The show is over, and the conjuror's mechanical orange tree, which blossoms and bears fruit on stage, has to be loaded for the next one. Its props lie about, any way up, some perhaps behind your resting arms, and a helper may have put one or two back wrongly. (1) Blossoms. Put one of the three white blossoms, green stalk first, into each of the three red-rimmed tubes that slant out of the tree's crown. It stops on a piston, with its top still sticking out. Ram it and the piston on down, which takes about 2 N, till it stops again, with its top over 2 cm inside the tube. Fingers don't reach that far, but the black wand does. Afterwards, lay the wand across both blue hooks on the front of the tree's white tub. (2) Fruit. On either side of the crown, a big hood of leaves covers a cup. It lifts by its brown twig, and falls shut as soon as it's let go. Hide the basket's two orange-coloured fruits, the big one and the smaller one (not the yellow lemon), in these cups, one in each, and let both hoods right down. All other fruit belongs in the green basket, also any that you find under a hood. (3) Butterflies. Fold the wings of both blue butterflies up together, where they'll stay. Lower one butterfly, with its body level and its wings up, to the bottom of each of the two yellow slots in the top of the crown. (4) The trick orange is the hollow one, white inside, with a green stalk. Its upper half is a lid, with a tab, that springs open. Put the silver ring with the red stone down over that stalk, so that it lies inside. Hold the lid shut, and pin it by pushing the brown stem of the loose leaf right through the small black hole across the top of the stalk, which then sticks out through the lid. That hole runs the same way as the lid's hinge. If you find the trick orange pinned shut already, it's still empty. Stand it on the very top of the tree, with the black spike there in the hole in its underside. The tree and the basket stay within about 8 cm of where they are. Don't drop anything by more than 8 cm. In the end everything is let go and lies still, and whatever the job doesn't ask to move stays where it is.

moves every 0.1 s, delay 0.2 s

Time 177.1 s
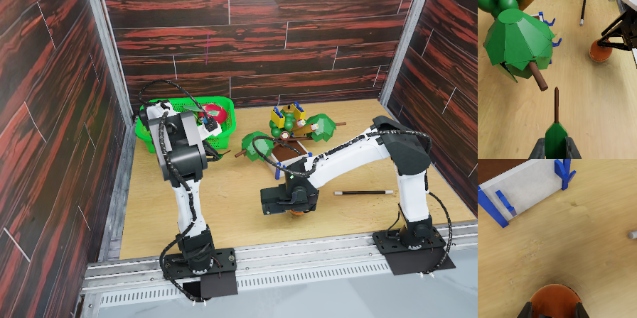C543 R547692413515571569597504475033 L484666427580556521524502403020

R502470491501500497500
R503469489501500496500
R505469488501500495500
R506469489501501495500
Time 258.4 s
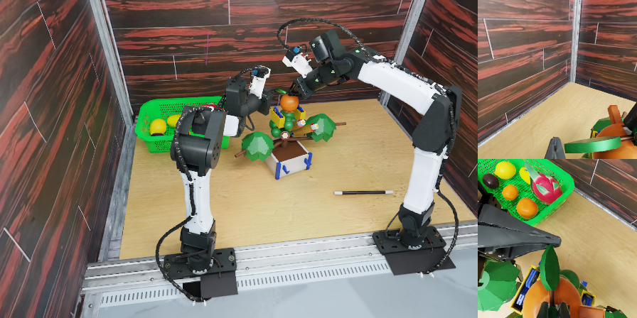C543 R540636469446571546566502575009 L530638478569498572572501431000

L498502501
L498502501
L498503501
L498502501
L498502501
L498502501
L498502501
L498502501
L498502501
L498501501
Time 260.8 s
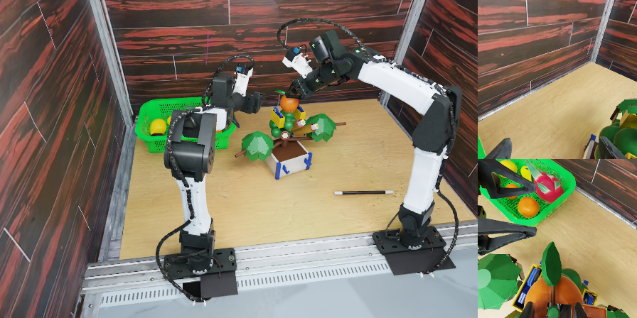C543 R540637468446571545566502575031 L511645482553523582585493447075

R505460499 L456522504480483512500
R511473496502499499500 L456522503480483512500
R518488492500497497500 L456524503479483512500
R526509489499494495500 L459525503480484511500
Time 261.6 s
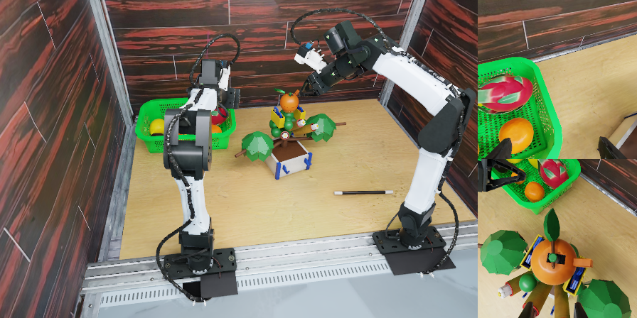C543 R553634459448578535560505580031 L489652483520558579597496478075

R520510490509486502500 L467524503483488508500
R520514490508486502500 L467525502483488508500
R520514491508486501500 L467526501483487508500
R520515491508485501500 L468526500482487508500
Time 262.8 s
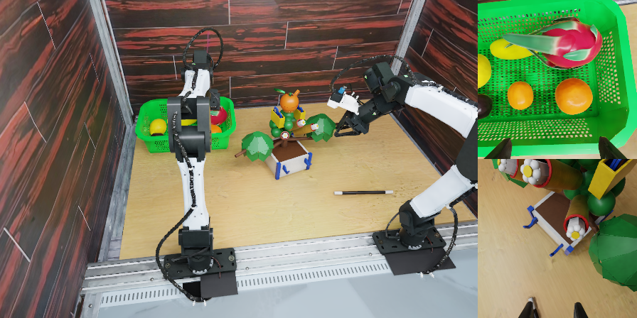C543 R578658444442580517532503595031 L467662485487583554599511507075

R511517495505490500500 L474524493484489506500
R513520493505489500500 L474524492483489506500
R519529490504489499500 L469523495483487507500
R513520493504491500500 L475524492485490506500
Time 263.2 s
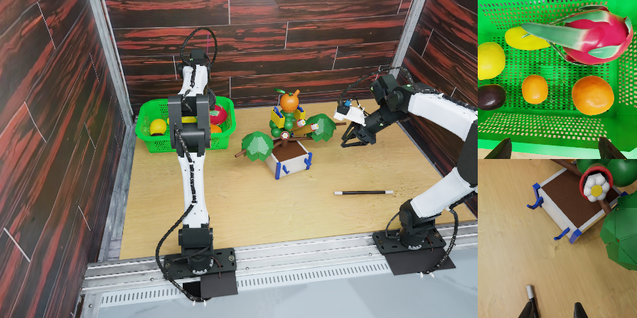C543 R584667440442580513525502597031 L461664486479587545598516514075

R512519493504490500500 L482522489487493504500
R513521493505489500500 L490518488490495503500
R519530489503489499500 L492514493492497503500
R513522492503491499500 L492514495494497502500
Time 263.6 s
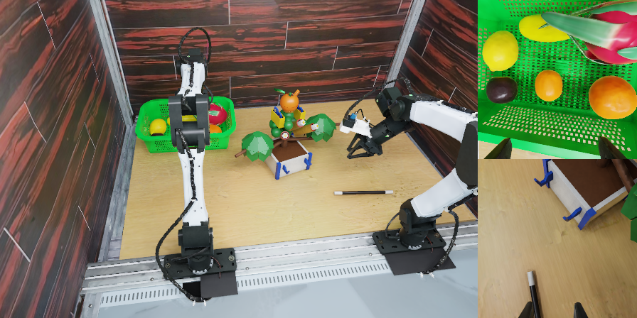C543 R590675437442581509518502598031 L456667486474590536596520519075

R513522492503490500500 L493514496494497502500
R515525492503489500500 L493514496494497502500
R519532489501489499500 L493514496494498502500
R514526490500490499500 L493514497494498502500
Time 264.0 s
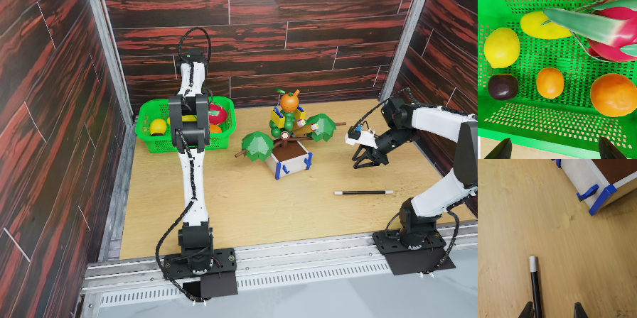C543 R595683434443582506511500599031 L456666485474590536596521519075

R511521491501490500500 L493514497494498502500
R510518493501492500500 L493514497494498502500
R510519492500493500500 L493515497494498502500
R508517492499493500500 L493515497494498502500
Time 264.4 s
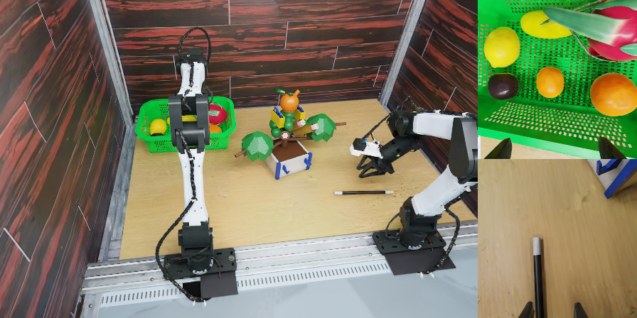C543 R600690432444583503504499600031 L456666485474590535596521519075

R506514493499494500500 L493515497494498502500
R505512494499495500500 L493515497494498502500
R505511494498496499500 L493515497494498502500
R506511494498497499500 L494513497495498502500
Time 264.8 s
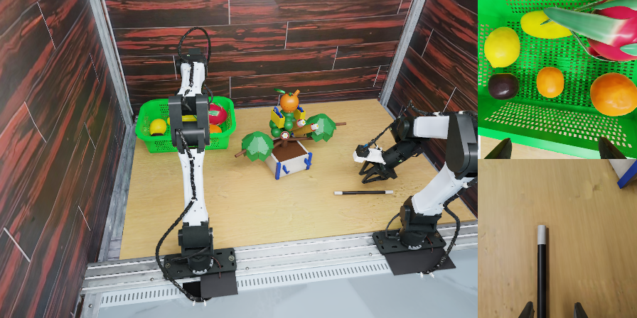C543 R603694430444583501499498600031 L456667485473590535596521519075

R506512493497497499500 L495509497497498502500
R507512492497497499500 L497502498
R505510493497497499500
R503507494497498499500
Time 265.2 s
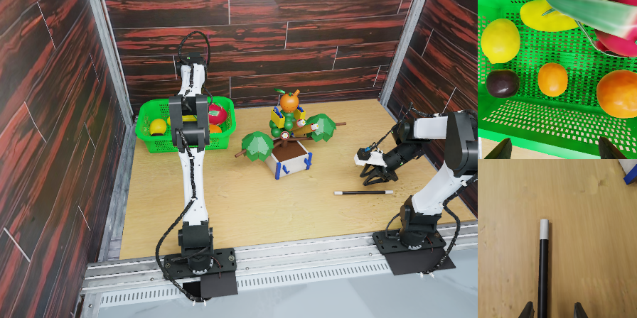C543 R604697430444583500497497600031 L455670485472591531595523520075

R502505495497499499500
R502505495496499499500
R502505494496499499500
R502505494496499499500
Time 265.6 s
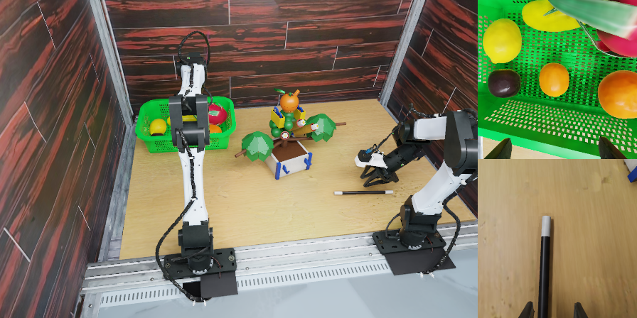C543 R604697430444583500495497600031 L454670485471591531595524520075

R502505494496499499500
R502505494496500499500
R502505494496500499500
R502505494496500499500
R502504495496500499500 L500498501
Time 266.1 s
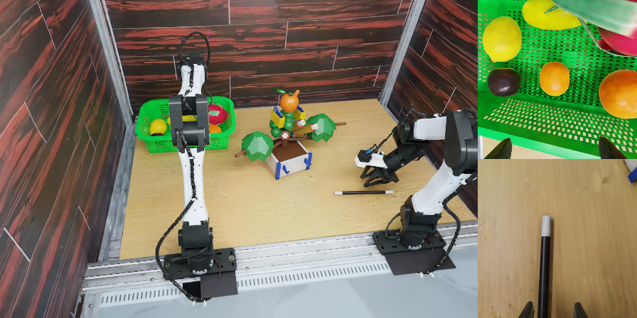C543 R604697430444583500495496600031 L454671484471591530595524520075

R502504495496500499500 L501498501
R502504495496500499500 L500498501
R502504495496500499500 L500498501
R502504495496500499500 L500498501
R502503495497500499500 L501498501
R502502496 L500498501
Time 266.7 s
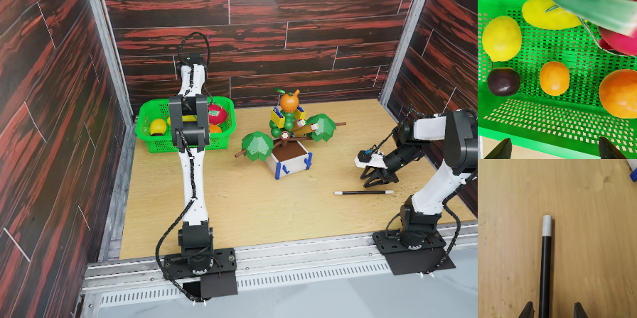C543 R604698429444583499495498600031 L454671484471591530595524520075

R502502496 L500498501
R502502496 L500498501
R502502496 L500498501
R502502496 L501498501
R501502496 L500498501
R501502496 L500498501
R501501497 L500498501
R500501497 L500498501
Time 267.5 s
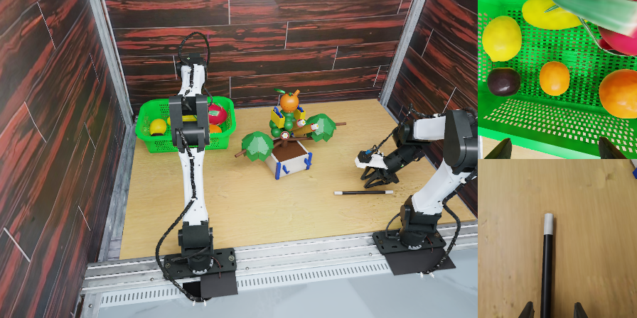C543 R605698429444583499495499600031 L454671484471591530595524520075

R500501498 L500498501
R500501498 L501498501
R500501498 L501498501
R500500498 L500498501
R500501498 L500498501
L500498501
L500498501
L501498501
L501498501
R494508498 L500498501
R489514497 L500498501
R486517499 L501498501
R486514504 L500498501
R491508509503502500500 L501498501
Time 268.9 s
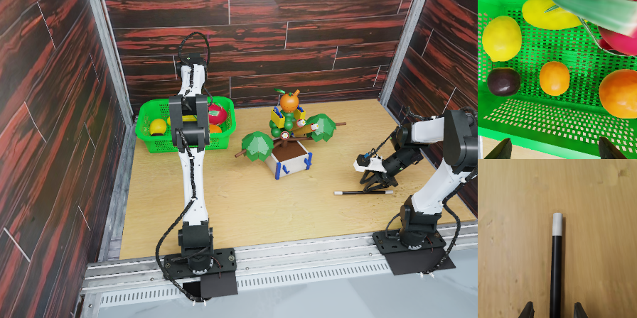C543 R603702426445583495494502600031 L454671484471591530595524520075

R492506510503503500500 L500498501
R493506509503503500500 L500498501
R492507507 L500498501
R492507507 L500498501
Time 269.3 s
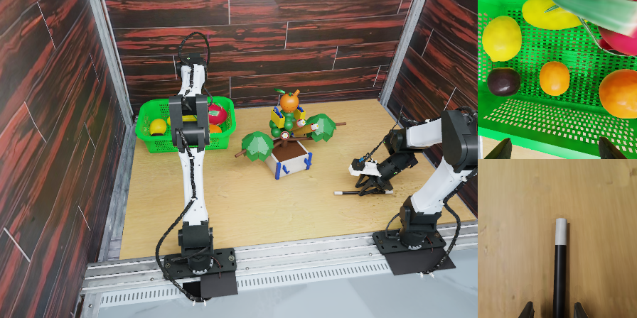C543 R600705426445583496495502600031 L454671484471591530595524520075

R492507508 L501498501
R492507508 L500498501
R494505508 L500498501
R495502508 L501498501
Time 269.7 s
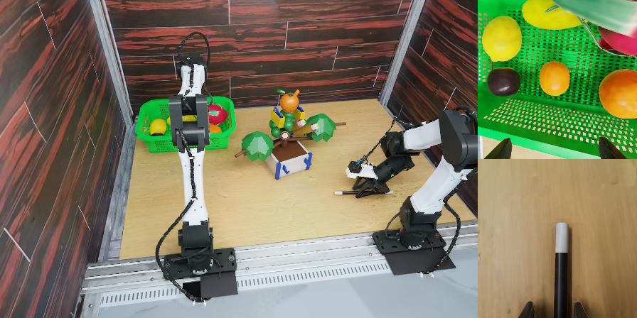C543 R599707426445583496495502600031 L454671484471591530595524520075

R497501507 L501498501
R497501506 L500498501
R498501505 L500498501
R498501505 L501498501
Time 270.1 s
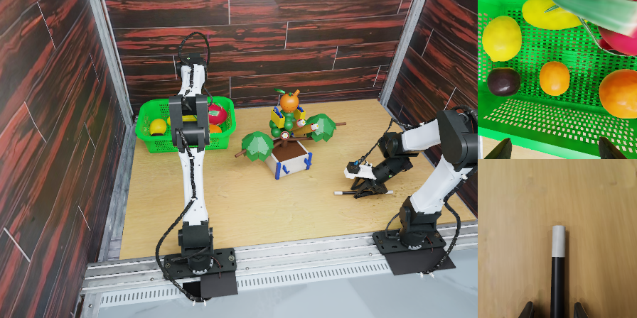C543 R598708426445583496496501600031 L454671484471591530595524520075

R498501505 L501498501
R498501505 L501498501
R498501505 L500498501
R498501505 L500498501
R499501504 L501498501
R499501503 L500498501
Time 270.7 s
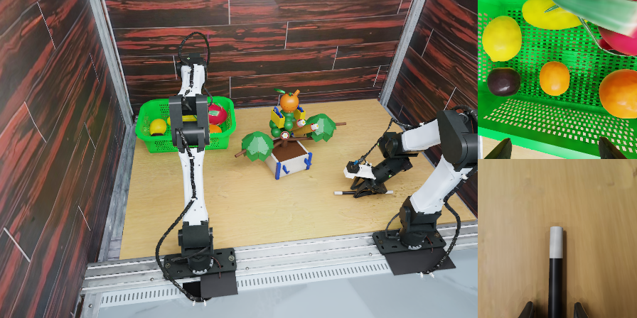C543 R598708427444583497496501600031 L454671484471591530595524520075

R500501502 L500498501
R500501502 L500498501
R500501502 L501498501
R500501502 L500498501
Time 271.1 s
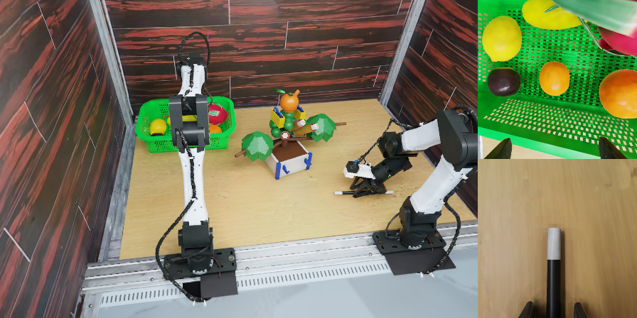C543 R597708427444583498497501600031 L454671484471591530595524520075

R500501502 L500498501
R500501502 L501498501
L501498501
L500498501
L500498501
L501498501
R500501501500499500469 L501498501
R500501501500499500469 L501498501
R501501501501499499489 L500498501
R501501501501499499491 L500498501
R501501501501499499491 L500498501
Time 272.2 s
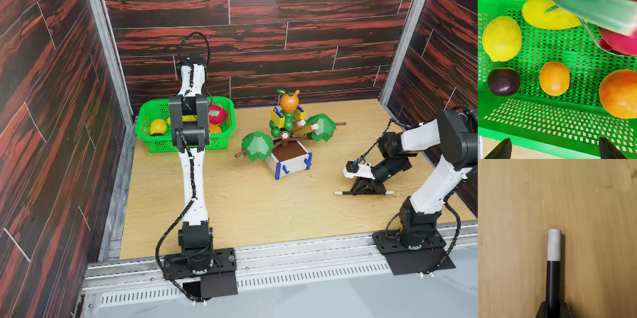C543 R597708427444583497497501600010 L454671484471591530595524520076

R501501501501499499491 L500498501
L500498501
L500498501
L500498501
L500498501
L501498501
hold
L500498501
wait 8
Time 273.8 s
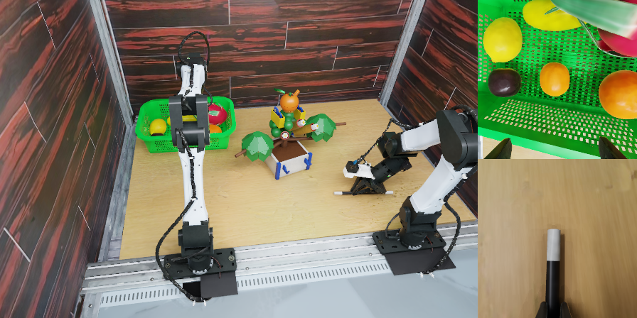C543 R597708427444583497497501600010 L454670485471591530595524520076

hold
R500480499499503500491
R498460497497506500491
R495453495493512501491
R491453491488518502491
R489464482482523503491
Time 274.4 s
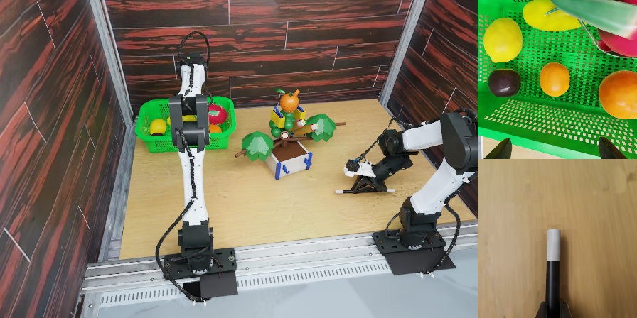C543 R597701428445584501499498600010 L454670485471591531595524520076

R489470479479525504491
R488469482480527504491
R487468485480527504491
R485466489481528504491
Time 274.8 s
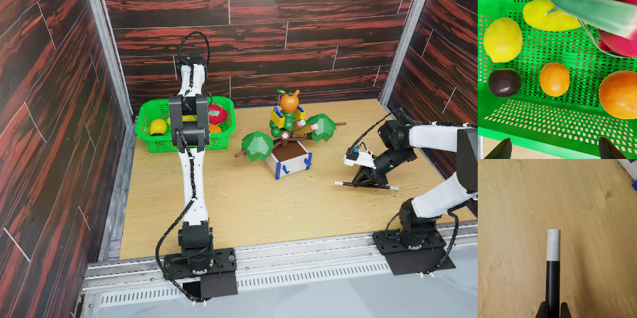C543 R594693423445584501518511598010 L454670485471591531595524520076

R484465491482528505491
R482466493482528505491
R480466495482528505491
R477465498482529504491
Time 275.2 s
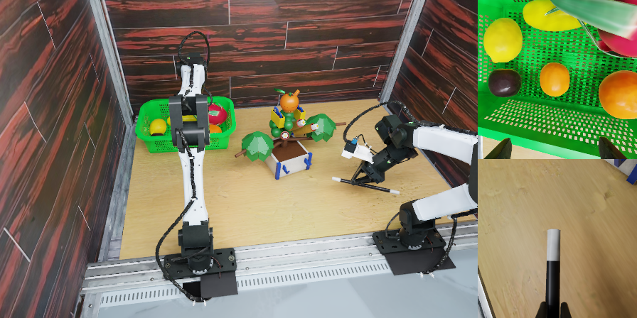C543 R589686419444583500539526588010 L454670485471591531595524520076

R476464500483529504491
R475464502484530505491
R476464503485530505491
R475463504485530505491
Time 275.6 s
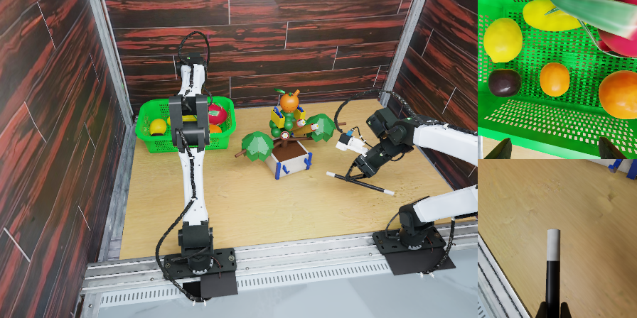C543 R582679417445583499558539572010 L454670485471591531595524520076

R474461505486530505491
R474462506486530506491
R474464506486530505491
R474464506486529506491
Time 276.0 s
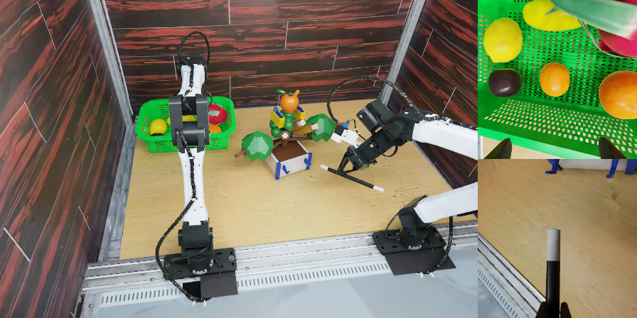C543 R574672417445583501573547550010 L454670485471591531595524520076

R472462507486529506491
R471462507486529506491
R470462508486529506491
R470462508486529506491
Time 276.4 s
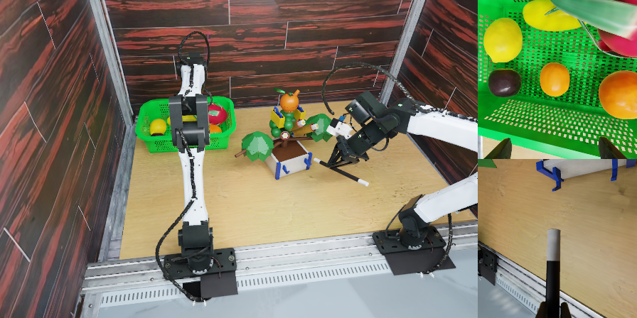C543 R565664417445584503582553524010 L454670485471591531595524520076

R469463509485528506491
R467462510485528506491
R466462511486528506491
R465462511486527505491
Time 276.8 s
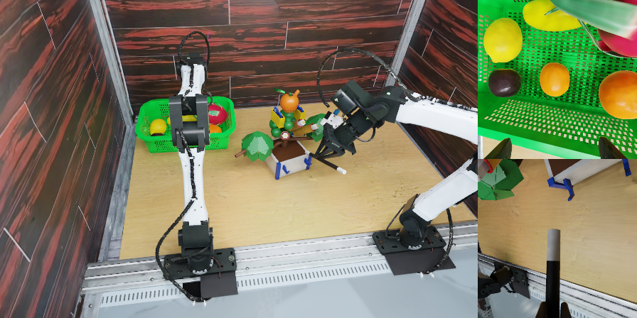C543 R554657419446584505584554495010 L454670485471591531595524520076

R465462511486527505491
R470466511487525505491
R478471509489522505491
R485476507491518504491
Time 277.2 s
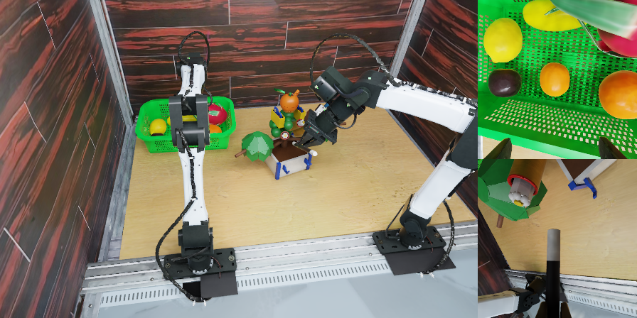C543 R540649423446584507579553469010 L454670485471591531595524520076

R488477505493515504491
R492479504495510504491
R497485505497507504491
R500488506499504504491
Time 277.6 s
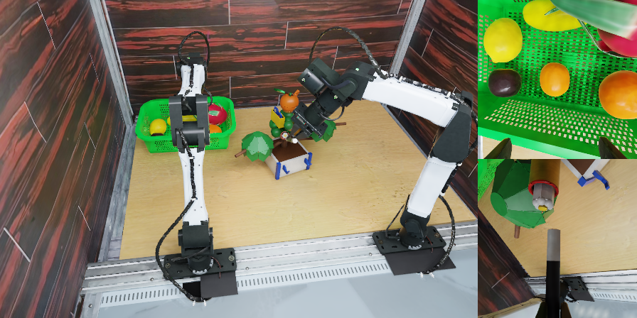C543 R535646425447585508573550454010 L454670485471591531595524520076

R501489508500503505491
R500491510500503505491
R500492511500503505491
R499494512500502505491
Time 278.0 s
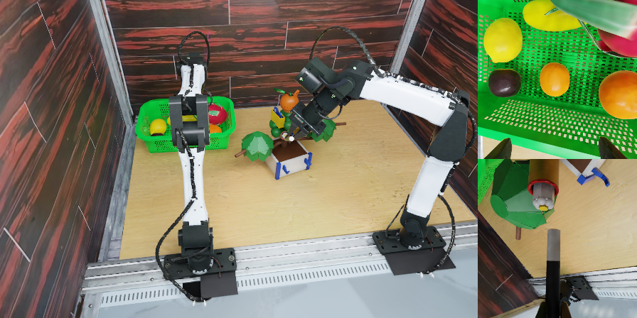C543 R535647425448585508573549452010 L454670485471591531595524520076

R498493510500502505491
R498492507500501505491
R498490505501501505491
R498489505501501505491
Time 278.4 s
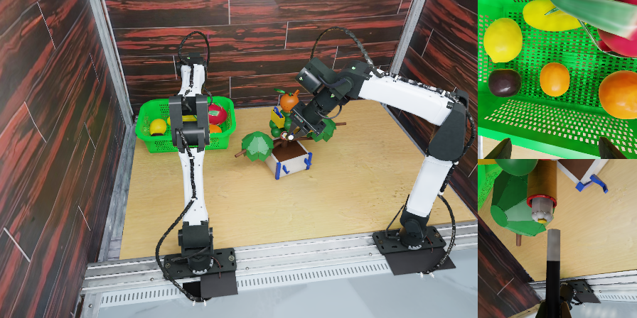C543 R535648427448585509572549450010 L454670485471591531595524520076

R498488505501501505491
R498488505501500505491
R498488504501500505491
R498488504501500505491
R498488505501501505491
R498488505501501505491
R498488504501500505491
R498488504501500505491
R498488504501501505491
R498488505501501505491
R498488504501500505491
R498487504501500505491
R498488504501500505491
R498487505501501505491
R498487504501501505491
R498487504501500505491
R498487504501500505491
R498487504501500505491
R498487504501501505491
R498481506502501508491
R497476507502501510491
R497476507502501510491
R498477506502501509491
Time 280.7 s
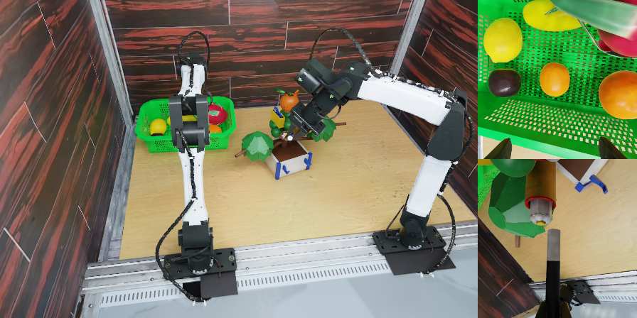C543 R535648428448585509572549450010 L454670485471591531595524520076

R498481503502500507491
R499484502501500506491
R499487501501500505491
R499488501501500504491
R499488501501500504491
R500488502501500504491
R500488502501500504491
R500488502501500504491
R500488502501500504491
R500488501500500504491
R500488501500500504491
R500488501501500504491
R500488501501500504491
R500488501501500504491
R500488502501500504491
R500488501501500504491
R500488501501500504491
R499483501502500506491
R499477502502500509491
R499477502502500509491
R498478501502500508491
R500481501502500506491
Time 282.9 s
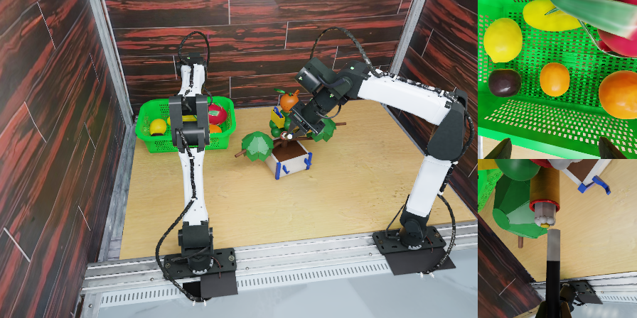C543 R535648428447584508571549450010 L454670485471591531595524520076

R500485501502500505491
R501488501502500504491
R501489501501500503491
R501489501501500503491
R501489501501500503491
R501489501501500503491
R501489501501500503491
R501489501501500503491
R501489501501500503491
R500489501501500503491
R500489501501500503491
R500490501501500503491
R501492501
R501493501
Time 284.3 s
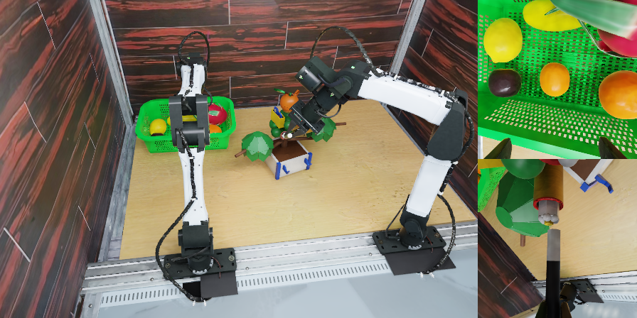C543 R535647428447584508571550450010 L454670485471591531595524520076

R501492500
R501493500
R501493500
R501493500
R501493500
R501492500
R500493500
R500493500
R500494500
R500494500
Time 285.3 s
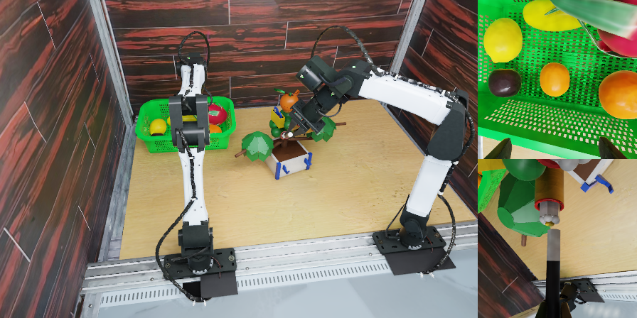C543 R535647429446584508570550450010 L454670485471591531595524520076

R500494500
R500494500
R500494500
R500494500
R500494500
R500496500
R499497500
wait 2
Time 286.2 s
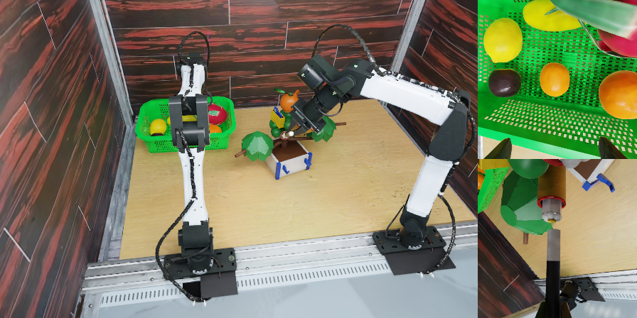C543 R535646428445583509570551450010 L454670485471591531595524520076

hold
R499501504
R500504506
R500506508
R499508509
R498509507
R498511506
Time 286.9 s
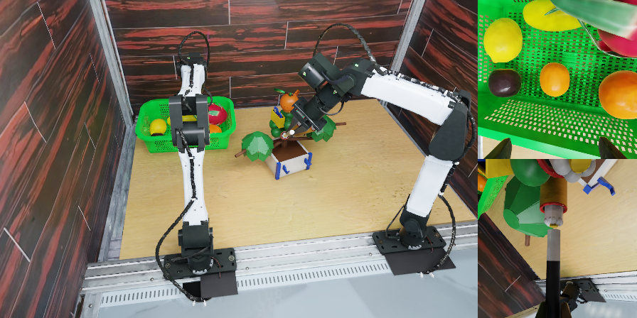C543 R536645430444583510569552450010 L454670485471591531595524520076

R498514507
R498515506
R498516504
R498515502
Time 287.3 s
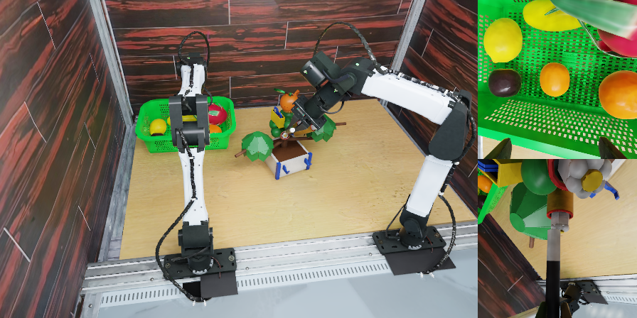C543 R536645432443582510568554450010 L454670485471591531595524520076

R498515501
R498514502
R498514502
R498514502
R498514501
R498514501
R498514502
R498514501
R498514501
R498514502
R498515502
R498514501
R498514501
R498515501
R498515501
R498514499
R497513497
R497512495
R497512493
R497511492
R497510490
R498510492499501498491
